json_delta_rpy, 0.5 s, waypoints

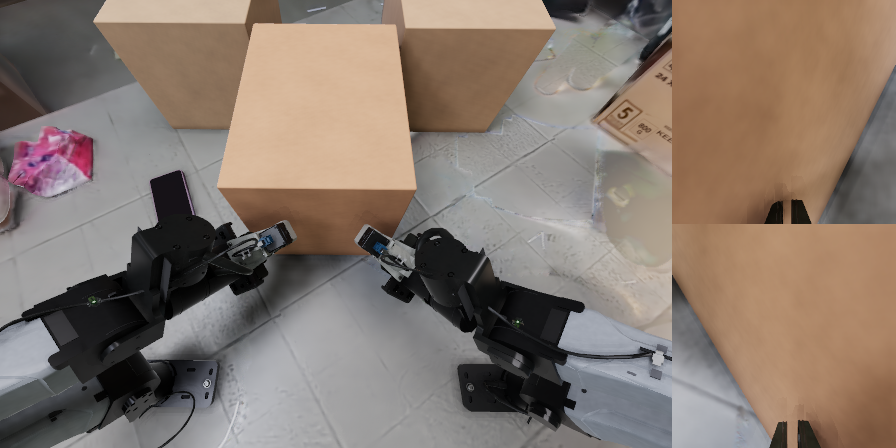R 223 -75 91, 65 48 -59, 75 -55 38, 7. L 226 121 109, 62 -48 -62, -78 -48 -40, 6. Camera 58 4 554, 41 0 -91, 1 -100 0

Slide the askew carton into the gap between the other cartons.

{"right": {"position": {"x": 72.6, "y": 1.3, "z": 25.5}, "rotation": {"roll": -1.5, "pitch": -3.7, "yaw": -3.5}, "grip": 0.09}, "left": {"position": {"x": 72.1, "y": 13.7, "z": 19.0}, "rotation": {"roll": 3.1, "pitch": -5.4, "yaw": 6.0}}}
